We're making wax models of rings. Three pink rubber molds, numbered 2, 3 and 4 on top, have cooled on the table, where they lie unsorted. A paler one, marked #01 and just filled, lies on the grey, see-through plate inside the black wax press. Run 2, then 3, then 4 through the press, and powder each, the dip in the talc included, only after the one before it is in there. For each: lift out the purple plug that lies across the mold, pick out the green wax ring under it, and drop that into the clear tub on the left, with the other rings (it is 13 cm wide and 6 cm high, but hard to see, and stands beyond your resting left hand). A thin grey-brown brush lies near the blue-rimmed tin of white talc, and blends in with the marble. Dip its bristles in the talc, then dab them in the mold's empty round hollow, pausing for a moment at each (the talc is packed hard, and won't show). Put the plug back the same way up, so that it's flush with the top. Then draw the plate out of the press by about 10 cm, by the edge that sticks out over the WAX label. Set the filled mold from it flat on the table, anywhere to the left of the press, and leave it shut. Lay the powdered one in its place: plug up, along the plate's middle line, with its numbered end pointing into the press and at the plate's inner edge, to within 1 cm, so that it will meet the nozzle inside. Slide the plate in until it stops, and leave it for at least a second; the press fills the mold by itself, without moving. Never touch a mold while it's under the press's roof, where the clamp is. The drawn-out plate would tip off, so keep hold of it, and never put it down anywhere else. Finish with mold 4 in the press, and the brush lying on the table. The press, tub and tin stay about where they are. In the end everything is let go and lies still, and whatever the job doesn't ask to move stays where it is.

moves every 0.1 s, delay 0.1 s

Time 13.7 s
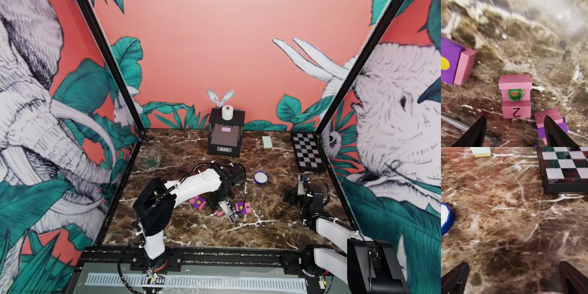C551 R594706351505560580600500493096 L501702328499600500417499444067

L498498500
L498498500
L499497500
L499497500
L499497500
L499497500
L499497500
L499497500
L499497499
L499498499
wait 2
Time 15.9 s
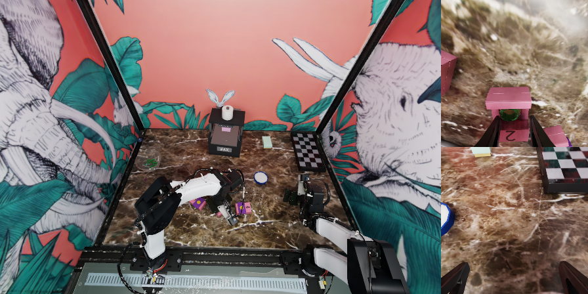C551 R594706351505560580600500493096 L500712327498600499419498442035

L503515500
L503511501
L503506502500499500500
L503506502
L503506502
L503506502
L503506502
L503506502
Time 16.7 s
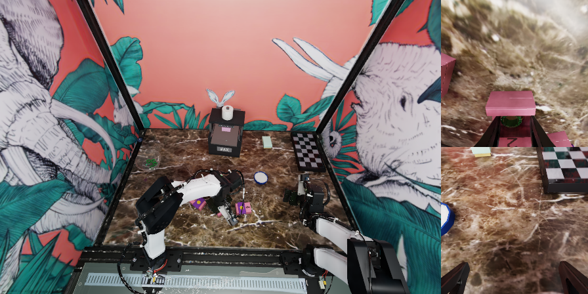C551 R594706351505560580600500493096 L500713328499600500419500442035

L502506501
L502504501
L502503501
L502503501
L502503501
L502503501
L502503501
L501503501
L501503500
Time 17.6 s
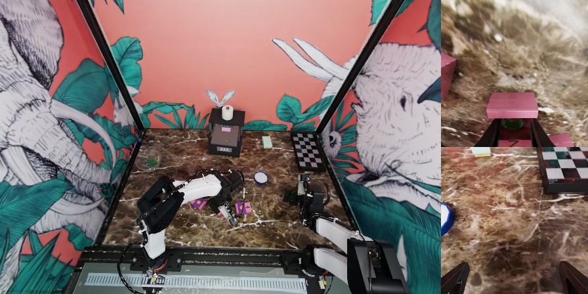C551 R594706351505560580600500493096 L501714328499600500419500441035

L500503500
L500503500
L500503500
R500500500500500500460 L500502500500500500464
R500500500500500500460 L500500500500500500464
R500500500500500500463 L498500498499500501479
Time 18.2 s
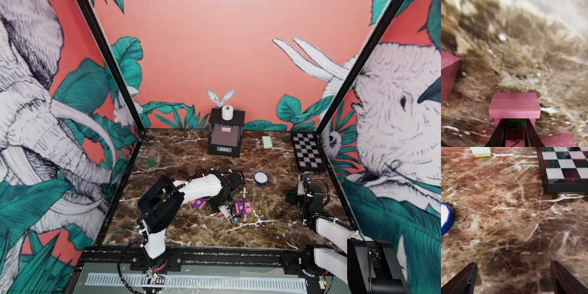C551 R594706351505560580600500493067 L501714328500600501419500441021

R500500500500500500484 L498500498499500501479
R500500500500500500491 L497481497499500501479
L496461497
L493448500501494499490
L489441502502489498490
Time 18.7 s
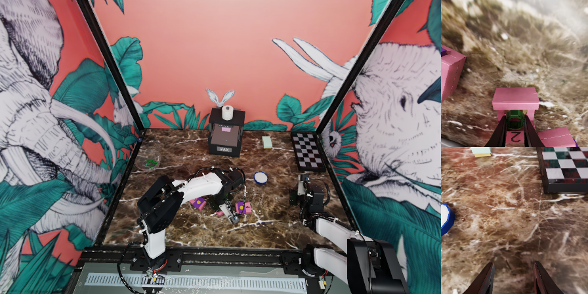C551 R594706351505560580600500493040 L502710329499600500420500441021

R488489501498493499500 L476453507502474496490
R476479501496486498500 L467467513503462495490
R450478505493472496500 L460481516502452494490
R427485506491460494500 L460488516501447493490
R413500502487453493500 L463490519502445491490
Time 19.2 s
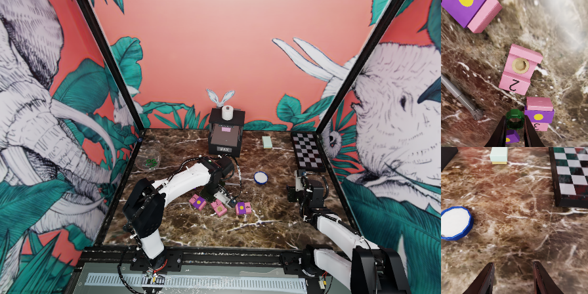C551 R586699354494561579600498508040 L493698335503600504449505414021

R411507498486450492500 L466489522504445489490
R411504498489449494500 L467488523505445488490
R411500499491448496500 L468487523505445488490
R411499497493448498500 L469487524506445487490
R411499495493448500500 L469487524506445486490
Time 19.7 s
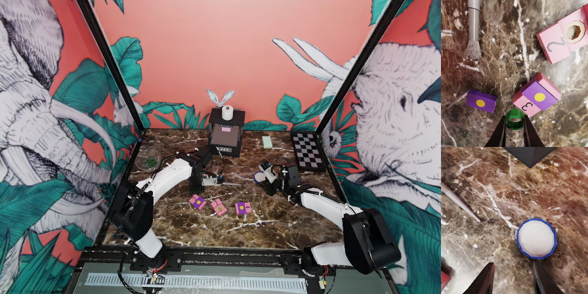C551 R551699359457572554576496565040 L476698345505599510518509402021

R412498492494448502500 L468487524506445486490
R414498491494448503500 L468486526507445485490
R424503490495454505500 L468486529507445485490
R434509488494460505500 L469487532507445484490
R460522483494472503500 L468486532508445484490
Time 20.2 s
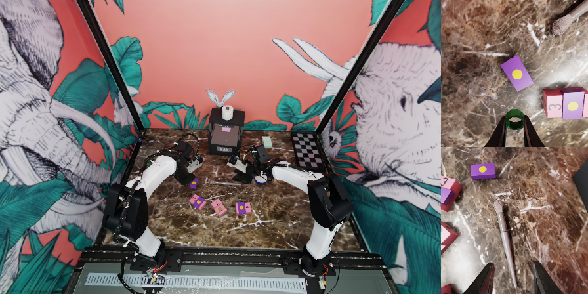C551 R517698365433572518526499597040 L461697355506598518579506439021

R479531481494482502500 L468486533508445484490
R494525481494490501500 L467486534508445483490
R498515485495494501500 L466487535509445483490
R497503493498497501500 L465487535509446483490
R498497499501499501500 L465486535510446483490
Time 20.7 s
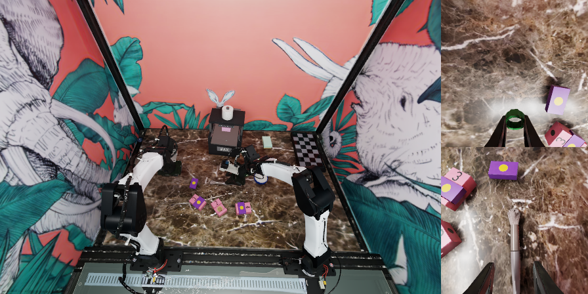C551 R510705363431572505509502600040 L445696367505596529599491513021

R498497499 L465485536511446482490
R498498498 L464485535511446482490
R498498498 L461485535512445482490
R499499497 L458486535513445483490
R499499497 L457486534514445483490
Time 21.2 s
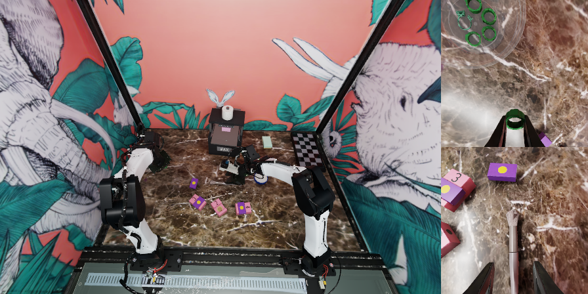C551 R509705364430571506509501600040 L431695377501593537570473567021

R499499497 L458485534514445482490
R499499497 L457484534515445482490
R499499497 L456484534515445482490
R499499497 L456484532516446482490
R499499497 L456485532517447482490
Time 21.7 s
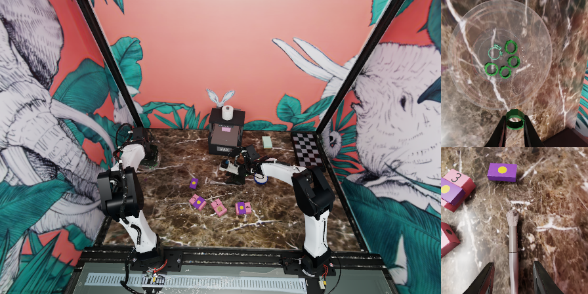C551 R509705364430571506509501600040 L415694389493589545505455589021

R499499497 L461498526515454484490
R499499497 L466511520513460487490
R499499497 L478519512509473492490
R499499497 L486520508506484496490
R499499497 L493512504504492499490
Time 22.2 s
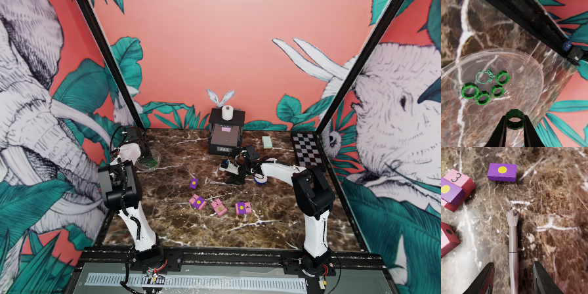C551 R509705364430571506509501600040 L403700396486586549455450574021

R499499497 L494503503503495501490
R499499497 L497496501502498501490
R500499497 L501496498501500500490
R500499498 L501496498
L501496498
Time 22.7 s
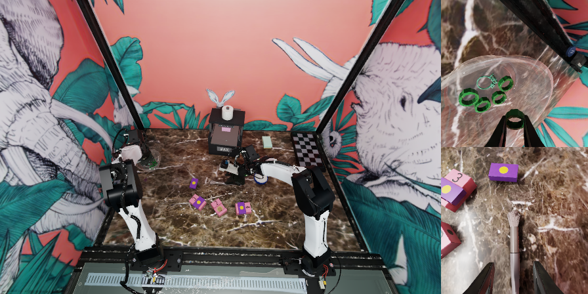C551 R509705363430572505509501600040 L403703397485586549450451572021

L501496498
L501496498
L501496498
L501496498
L501495498
L500494499
L500493500
L500492501
L500492501
L500492501
L500492501
R499511498500498501500 L500495501501500500540
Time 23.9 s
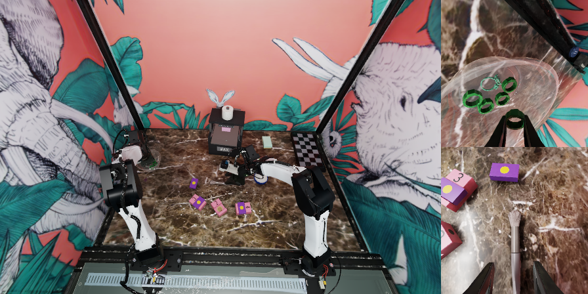C551 R509705363430571505509502600040 L403704396486587548450452572021

R498523496499497501500 L500498500500500500540
R498530497 L506474500501503501540
R497534500 L511451499502505502515
R497535502 L531454487497512501509
R498535501 L549464476492517501500
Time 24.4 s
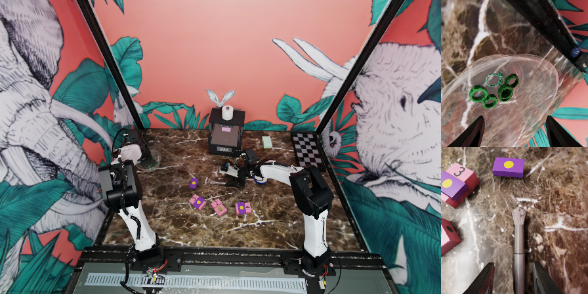C551 R509710362429571503506502600040 L405697394487587547452452573073

R499531501 L567486463485523500500
R499528501 L573503456479525499500
R499523501 L570507454477525501500
R499519501 L566502455478524503500
R499513503500501499500 L565503455478524504500
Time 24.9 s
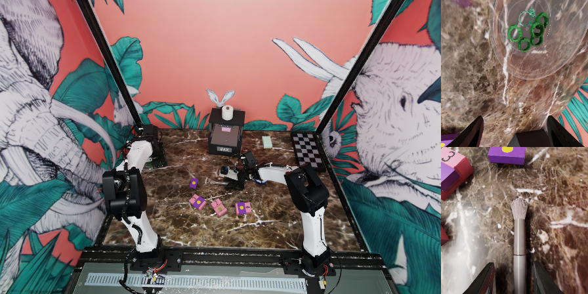C551 R509715362429570503506501600040 L434693382500595532477469592073

R499509506 L565505454477524505500
R499510505 L563502456478523506500
R499510505 L561500457479522506500
R499510505 L551509463481519507500
R499510505 L541519468483516507500
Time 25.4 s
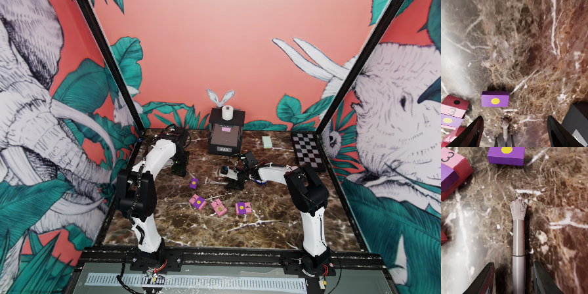C551 R509715362429570504506501600040 L460692368503599513507487599073

R499510505 L521529477487510507500
R499510505 L507533486491505506500
R500510503 L497526492494502505500
R501510502 L495519496495501504500
R501510502 L498512500497500502500
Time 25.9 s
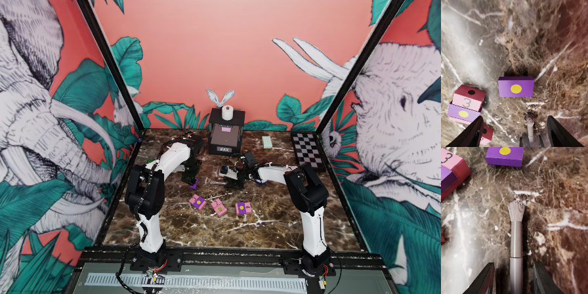C551 R508715363429570504506501600040 L470700361501600501519499598073

R501510502 L499509501498500501500
R501510502 L498509500
R501509502 L498509499497500501500
R500505503 L498509498496500502500
R501505502 L497509497496500502500
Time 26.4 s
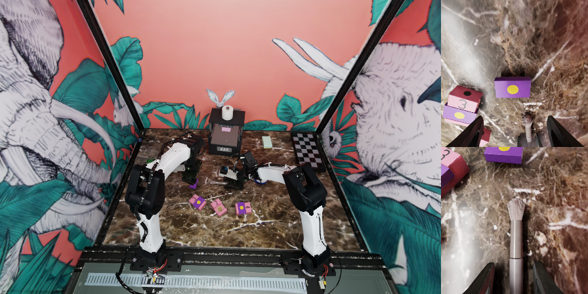C551 R508716363429570503506501600040 L470700362501600502519498598073

R501505501 L497509497496500502500
R502505500 L497509497496500502500
R502505500 L497509497496500502500
R502505500 L497509497496500502500
R502505500 L497508497496500502500
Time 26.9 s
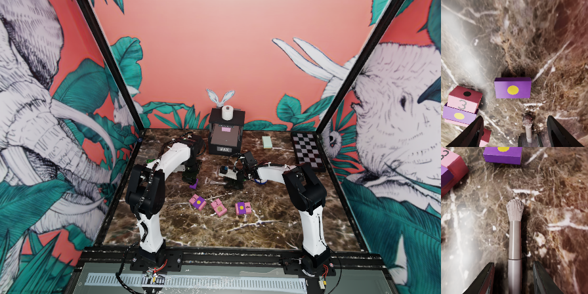C551 R508716363429570503506501600040 L470701362501600501519498598073

R502505500 L498504498
R502504500 L498501498
R502504500 L498499499
R502504500 L498498499
R502504500 L498498499
R502504500 L498498499
R502504500 L498498499
R502504500 L498498499
R502504500 L499498500
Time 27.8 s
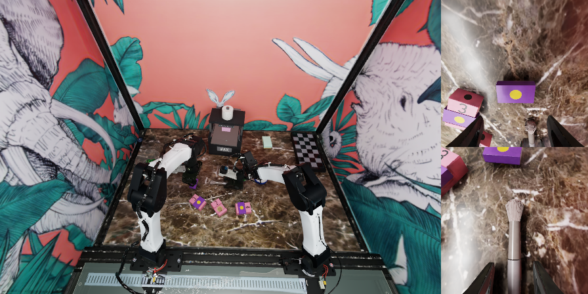C551 R508716363429570504506501600040 L470703361500600499519501598073

R502504500 L499498501
R502504500 L499498501
R502504499 L500498502
R500501499500500500460 L497508502501501500500
R500498500500500500460 L495518502500502500500
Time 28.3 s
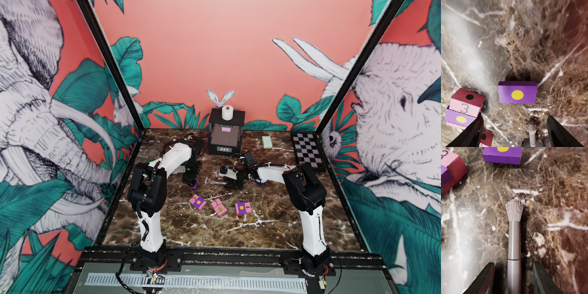C551 R508716363429570503506501600029 L470703361500600498519502598073

R500499501500500500483 L494525502
R501499500500500500487 L496527503501503500500
R501475501501500499487 L499524504502503500500
R501452502502500499487 L501521505502502499500
R512437503508499491490 L501518505
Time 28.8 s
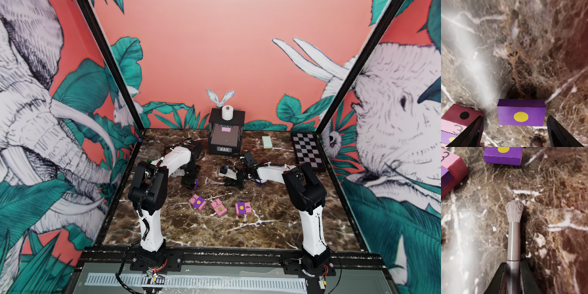C551 R508716363429571503506502600013 L468711360499600496519504598073

R523424503515497484490 L501517503
R536424505524492474490 L500512501
R547434505528489464490 L501507501
R555451501527486455490 L502502503
R561461498524485450490 L502499503502500500500
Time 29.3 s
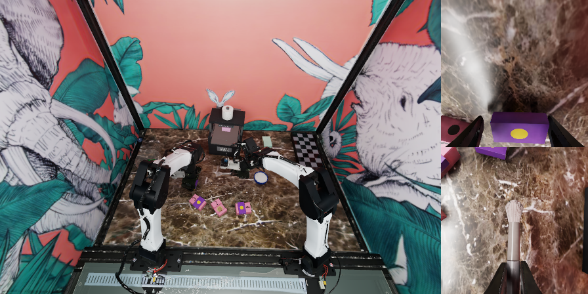C551 R518697368454587518501481598013 L468715361499600497519503598073

R563469499520482447490 L502499503
R564470502517480445490 L502499503
R562464505515479445490 L502499503
R560462505513478444490 L502499503
R559467503508478444490 L502499503
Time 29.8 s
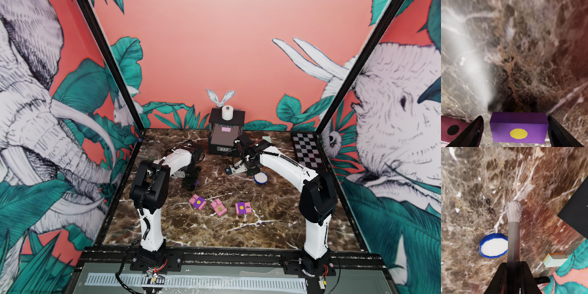C551 R538690370510593534464471589013 L468715361499600497519503598073

R558468501506478443490 L502499503
R548473504505481451490 L501499503
R539478506505484458490 L501499502
R527492503503489471490
R517503501502492481490
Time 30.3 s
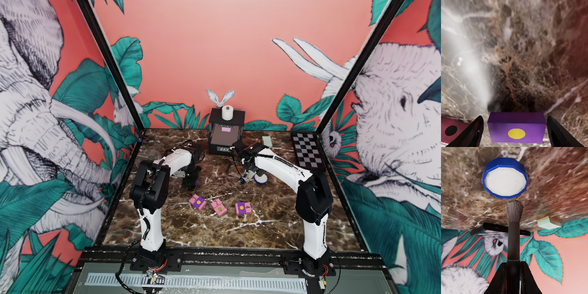C551 R555685372552572546435498576013 L468715362500600498519502598073

R508501500501495490490
R503496500501496495490
R497491500502497501490
R495490499502498504490
R496491497501498504490
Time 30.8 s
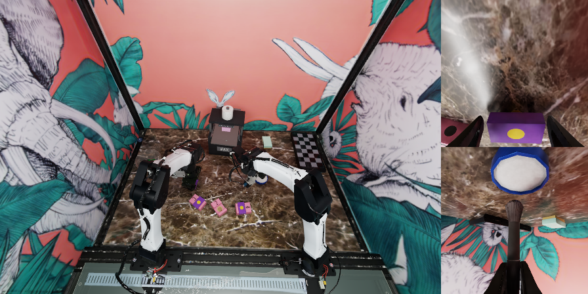C551 R558688372558565548432506574013 L468715362499600499519501598073

R496490496501498504490
R497490496500498503490
R498490495500498503490
R498490495500498503490
R498490495500498503490
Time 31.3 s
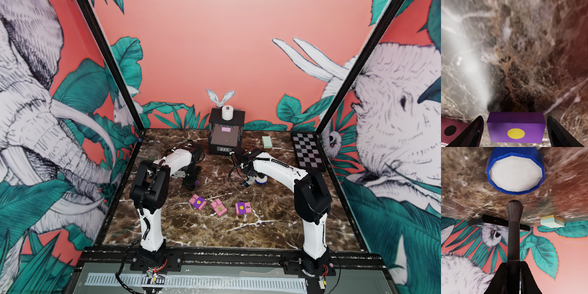C551 R557689373557565549432504574013 L468715362499600499519501598073

R498490495500498503490
R498489495500498503490
R498489495500498503490
R498489495499498503490
R498489495499498503490
R498489495
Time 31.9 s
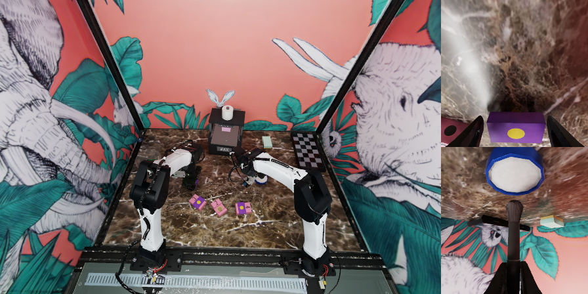C551 R557689373557566549432504574013 L468715362499600499519501598073

R499488495
R499494497500499501490
R500499500501500500490
hold
hold
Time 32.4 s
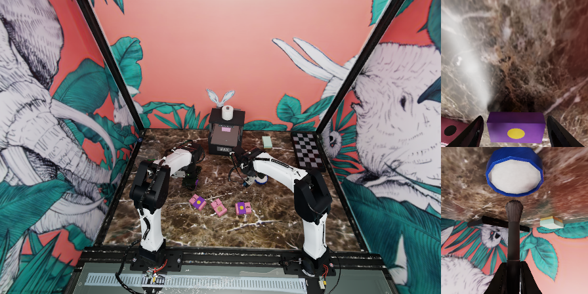C551 R557689373557566549432504573013 L468715362499600499519501598073

R500504498500499501490
R500509496500499503490
R500512495500499503490
R498509497501499503490
R496505500502499504490
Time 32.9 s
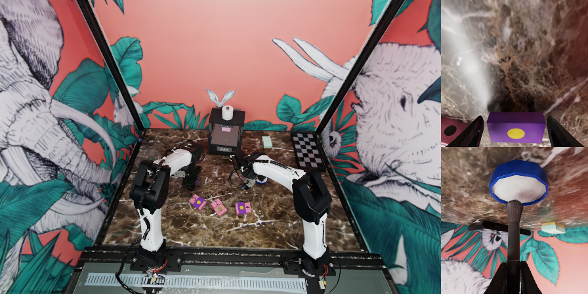C551 R558694371557566548432505573013 L468715362499600499519501598073

R496504501502499504490
R496505500501499503490
R497506499
R497504499
R498502499
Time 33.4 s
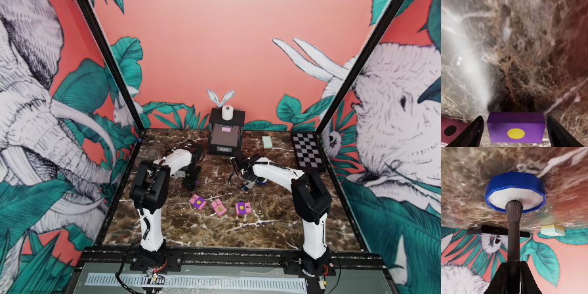C551 R557697372556566550432502573013 L468715362499600499519501598073

R498502499
R498502498
R498502498
R498502498
R498502498
R498502498
R498502498
R498502498
R499502498
R499501498
hold
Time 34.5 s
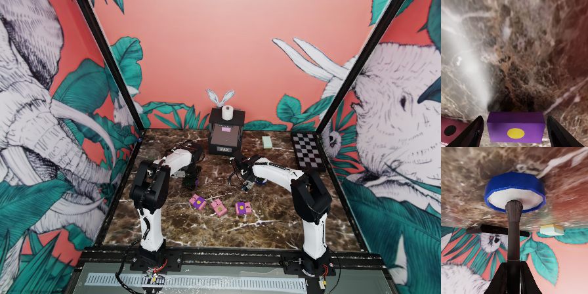C551 R557697372556566551432502573013 L468715362499600499519501598073

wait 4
R500478499500500501490
R501455498
R490443490502497503490
R482435483505495503490
R467451467506490504490
R456470455506487504490
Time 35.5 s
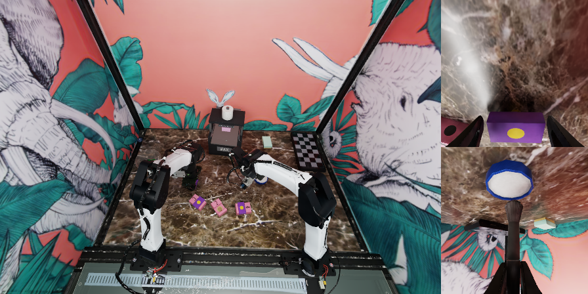C551 R551686369549569553428498569013 L468715362499600499519501598073

R452483447505485504490
R453487445504485503490
R451481450505486506490
R448474454507487509490
R447478455506487509490
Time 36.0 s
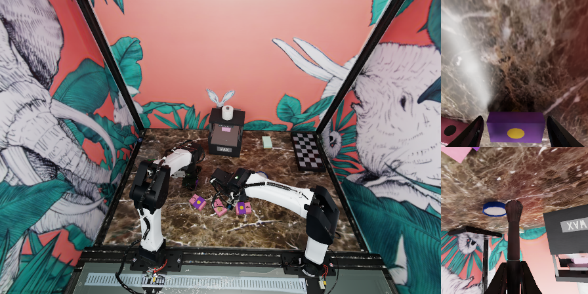C551 R527683347529571564413493548013 L468715362499600499519501598073

R445482456505487508490
R452493462505489507490
R460506469504491506490
R476516484504496503490
R487519496504499502490
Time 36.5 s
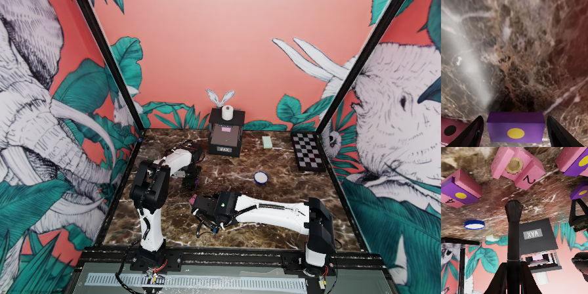C551 R507682328508573568406484529013 L468715362499600499519501598073

R495511504504501501490
R497503506505502501490
R498495508505502502490
R501492509506502501490
R502492509506502501490
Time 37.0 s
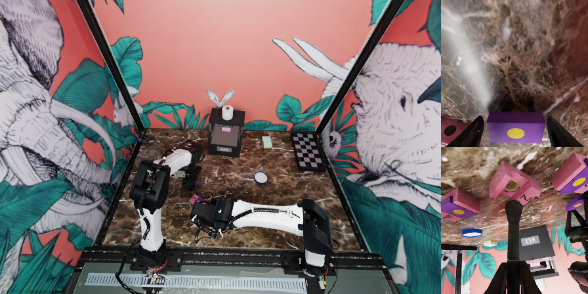C551 R505687327506573568405483527013 L468715362499600499519501598073

R502492508506502500490
R501490508506502500490
R501489508506502500490
R501489509506502501490
R501489509506502501490
R501489509506502501490
R501489508506502500490
R501489508506502500490
R501489508506502501490
R501489509506502501490
R501489509506502501490
R501489508506502500490
R501500507504502500490
R500511507503501500490
R500515508504501500490
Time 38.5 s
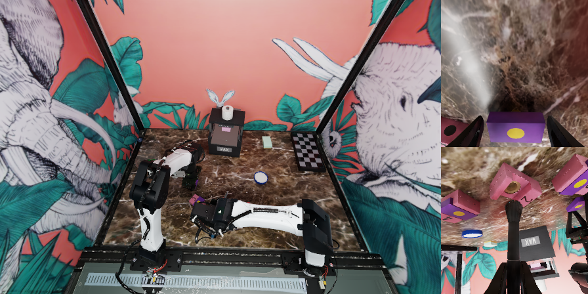C551 R505689326507573568405483527013 L468715362499600499519501598073

R499515509505502500490
R498511511506502501490
R497509511507502501490
R500509510506502500490
R500509509506502499490
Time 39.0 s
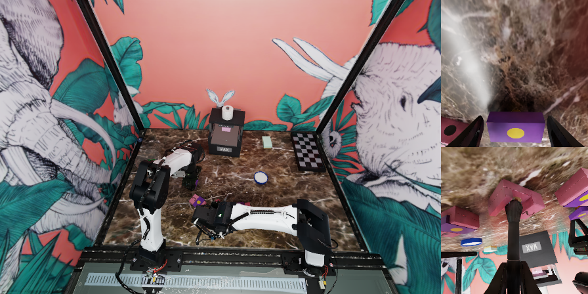C551 R505695327505573568406482528013 L468715362499600499519501598073

R500507510506502499490
R500508509505501499490
R501508507504501498490
R502507506503501497490
R502506505502501497490
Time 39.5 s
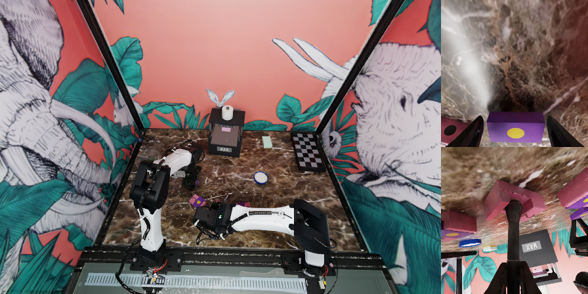C551 R505697328505571571406480527013 L468715362499600499519501598073

R502506505502501497490
R501506505501501497490
R502506505501501497490
R502506505501501497490
R502506505502501497490
R501506504502501497490
R501506504502501497490
R501506504501501497490
R501506504501501497490
R501506504501501497490
R501506504502501497490
R501505504502501497490
R501506504502501497490
R501506504501501497490
R501494506503502497490
R501482507505502496490
R501486507505502497490
R502491507505502498490
R503498507505502498490
R503502507505502498490
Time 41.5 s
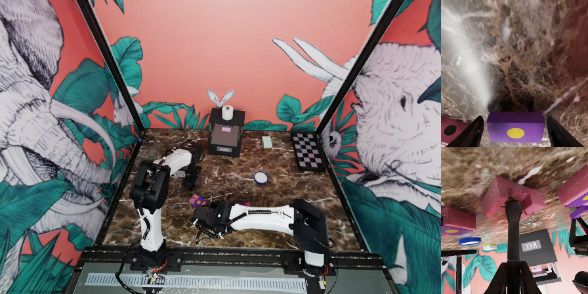C551 R505696328506571570406481527013 L468715362499600499519501598073

R503504507505502498490
R502506508505502498490
R501504508505502499490
R501504507505502499490
R501503506504502499490
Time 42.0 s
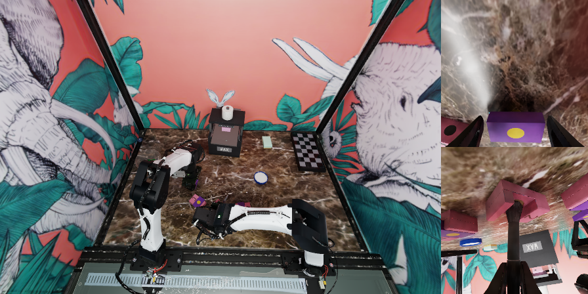C551 R505698328507570571406482527013 L468715362499600499519501598073

R502503506503502498490
R502504505501502499490
R501505503500501499490
R500505502
R500504502
R500504502
R501504503
R501504503
R501504503
R501504503
R500504502
R500504502
R500504502
R501504503
R501504503
R501504503
R501479500500500500490 L500500500500500500460
R502454497500500502490 L500500500500500500460
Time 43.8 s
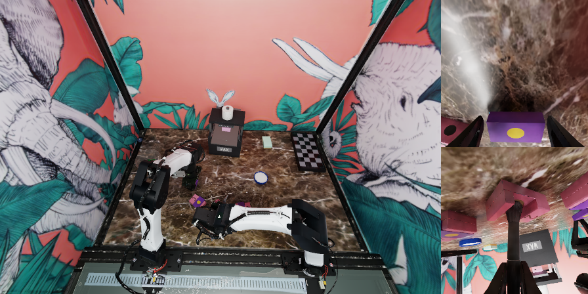C551 R505698328507570571406481527013 L468715362499600499519501598064

R503440499501503506490 L500500500500500500460
R507430503503508510490 L500500500500500500460
R518447509504519519490 L500500500500500500460
R529470512504528525490 L500500500500500500460
R538490516504537530490
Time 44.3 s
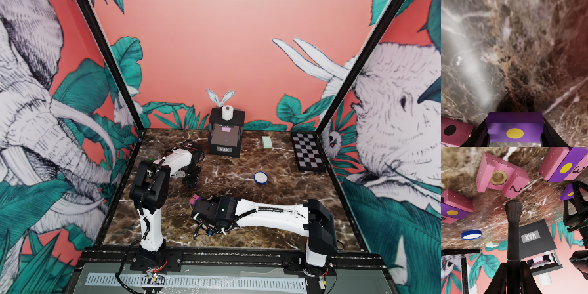C551 R505683328503572569411471535013 L468715362499600499519501598054

R540499519504542534490
R537499520506544539490
R533497520508545542490
R530495520510545544490
R528495521511546544490
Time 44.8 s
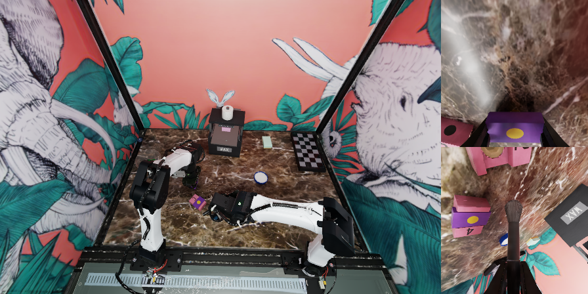C551 R523689332512575565452447570013 L468715362499600499519501598054

R528496522512546544490
R528496523513546544490
R528496523514546544490 L499483499
R527495524515546544490 L499465497499500500490
R527495525515546544490 L505452494499504500490
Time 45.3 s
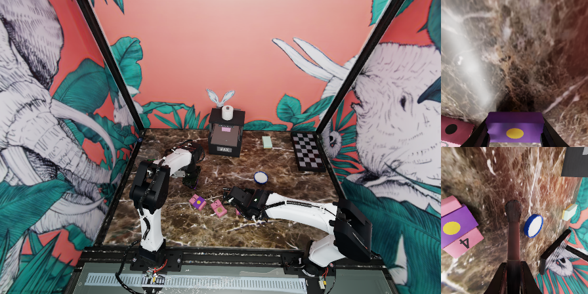C551 R538694338516575564520434572013 L468713362499600499519501598054

R527495525516545543490 L511449489499507500490
R528494525517545543490 L525470469497517501490
R527494526518545542490 L536491454496525502490
R527494527519545542490 L545503442495532502490
R527494527520545542490 L548506440495535502490
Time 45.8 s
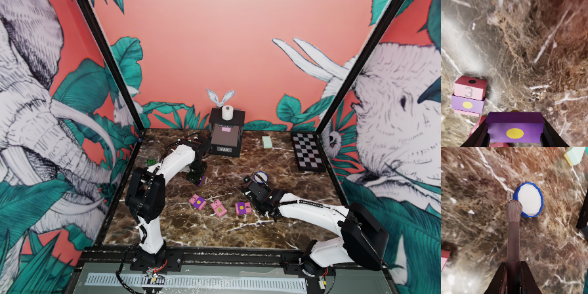C551 R553700343519575563578449537013 L479698355501600503536497593054

R528494528521545541490 L549504445497535502490
R528493529522544541490 L549503447498535501490
R524500528521540536490 L541514454497530502490
R521508525520535531490 L532525461496525503490
R512511521516525522490 L517531477497515503490
